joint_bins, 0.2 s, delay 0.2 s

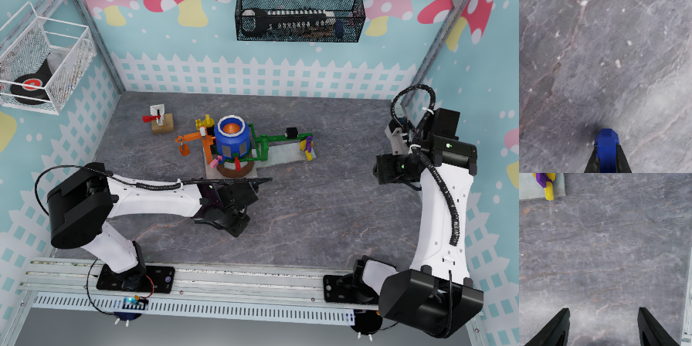R joints -16 62 70 -72 -12 -21, 238 -336 230, 48 7 -87, 14 -99 0, 54. L joints -62 88 48 -33 -7 -25, 164 43 35, 24 -19 -95, -58 -81 2, 11. Camera -198 -32 845, 56 2 -83, 5 -100 1

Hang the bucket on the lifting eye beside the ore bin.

128 128 128 128 128 128 151 133 119 141 102 127 124 0
